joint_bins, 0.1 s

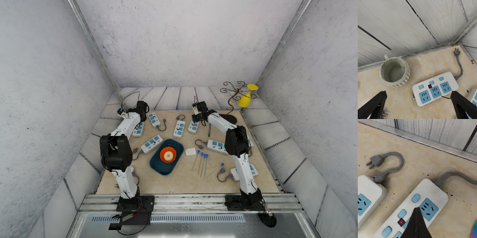R joints 22 140 122 -34 1 0, 582 -78 82, 58 22 -79, 36 -93 0, 0. L joints -2 112 97 -53 -46 -66, 448 416 183, 29 71 -64, 95 -32 8, 95. Camera -55 60 801, 66 0 -75, -1 -100 0

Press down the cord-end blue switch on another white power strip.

128 128 128 128 128 128 0 128 128 128 128 128 128 254
